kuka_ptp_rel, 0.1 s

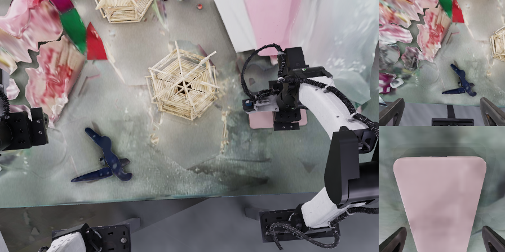R joints 3 107 65 -49 0 -86, 316 -266 25, -1 0 -100, 100 -3 -1, 94. L joints 13 77 97 -84 5 12, 270 328 312, 44 2 -90, 0 -100 -2, 94. Camera 97 9 948, 21 -2 -98, -9 -100 0

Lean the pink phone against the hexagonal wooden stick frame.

R: PTP_REL {A1 0.06, A2 -0.06, A3 0.00, A4 -0.02, A5 0.00, A6 0.07}
